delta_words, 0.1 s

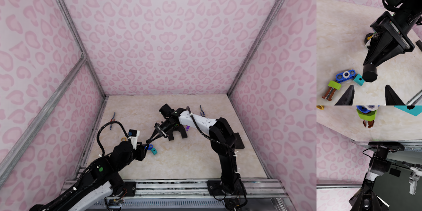R -46 712 358, -75 43 -50, 64 29 -71, 11. L -85 676 306, 51 51 69, 85 -37 -37, 44. Camera 872, -1 75 66, 100 1 0

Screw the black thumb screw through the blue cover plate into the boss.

R right 0 close 11 L right 12 down 12 away 15 cw 1 tipleft 1 open 1
